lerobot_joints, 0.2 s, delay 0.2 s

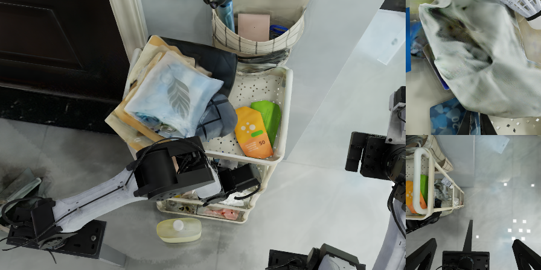R joints -14 62 84 -85 -6 -13, 208 -321 507, 46 1 -89, 1 -100 -1, 94. L joints -63 154 73 14 -26 -52, 270 -77 21, 55 -13 -82, -12 -99 7, 13. Camera -78 -53 1299, 32 5 -95, 16 -99 0
{"right_j1.pos": -14.0, "right_j2.pos": 61.8, "right_j3.pos": 83.7, "right_j4.pos": -85.4, "right_j5.pos": -6.4, "right_j6.pos": -12.7, "right_grip.pos": 99, "left_j1.pos": -63.2, "left_j2.pos": 154.0, "left_j3.pos": 73.5, "left_j4.pos": 14.4, "left_j5.pos": -25.8, "left_j6.pos": -52.1, "left_grip.pos": 13}

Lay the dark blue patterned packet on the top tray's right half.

{"right_j1.pos": -14.0, "right_j2.pos": 61.8, "right_j3.pos": 83.7, "right_j4.pos": -85.4, "right_j5.pos": -6.4, "right_j6.pos": -12.7, "right_grip.pos": 100, "left_j1.pos": -64.4, "left_j2.pos": 150.3, "left_j3.pos": 72.3, "left_j4.pos": 5.2, "left_j5.pos": -32.0, "left_j6.pos": -58.7, "left_grip.pos": 79}
